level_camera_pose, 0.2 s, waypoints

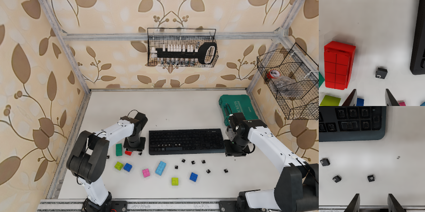R 336 802 342, -1 100 -1, 100 1 -1, 36. L -131 858 391, -1 100 -2, 100 0 -8, 36. Camera 905, -1 78 63, 100 1 0
R584700335499600499600501499036 L467715348499600498600500492036

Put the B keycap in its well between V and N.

R584700336499600499600501499036 L461710347501600498598500519036
